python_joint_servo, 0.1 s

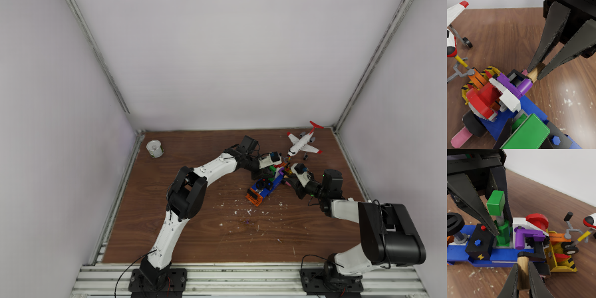R joints -4 88 27 31 -43 -26, 364 -213 94, 67 64 -39, 71 -70 7, 13. L joints -39 134 110 -27 40 39, 389 -141 95, -3 -80 -60, -100 3 0, 22. Camera -110 37 879, 64 3 -77, 1 -100 -4
right.servo_j([-0.066, 1.541, 0.477, 0.542, -0.749, -0.452])
right.gripper.move(0.013)
left.servo_j([-0.685, 2.347, 1.921, -0.469, 0.694, 0.684])
left.gripper.move(0.022)

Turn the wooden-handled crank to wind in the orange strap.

right.servo_j([-0.062, 1.547, 0.477, 0.559, -0.740, -0.448])
right.gripper.move(0.008)
left.servo_j([-0.684, 2.353, 1.935, -0.486, 0.684, 0.683])
left.gripper.move(0.000)
